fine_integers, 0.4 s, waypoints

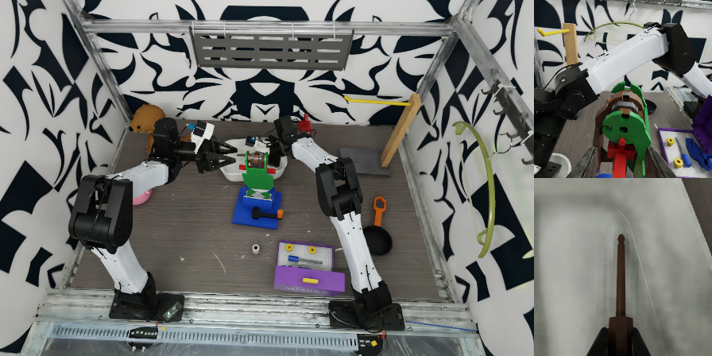R 538 15 38, 30 62 -73, 95 -14 27, 17. L 360 80 263, -5 -100 -1, -100 5 2, 37. Camera -169 -36 925, 56 2 -82, 4 -100 0
53806,1497,3810,-19533,-18690,-10089,1670,36004,8050,26276,11890,-12262,11483,3743

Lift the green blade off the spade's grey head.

53812,1492,3949,-19489,-18662,-10199,2976,36008,8055,26276,11891,-12261,11484,3766
